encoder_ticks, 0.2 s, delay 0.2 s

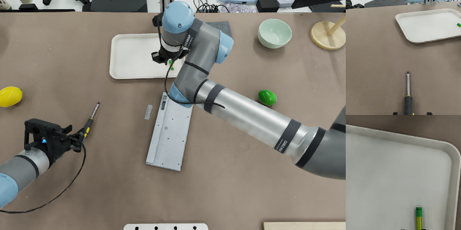R joints 41 -26 47 -63 106 48, 694 -13 65, 25 7 -97, 25 -97 0, 25. L joints -16 -89 -109 -138 -60 -60, 411 295 82, 67 -19 -72, -27 -96 0, 41. Camera 190 -15 789, 36 -1 -93, -1 -100 1
2513,1755,2583,1331,3257,2592,25,1868,1031,809,482,1361,1362,41

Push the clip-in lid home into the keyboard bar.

2515,1748,2603,1315,3258,2591,25,1866,1042,785,496,1359,1363,42
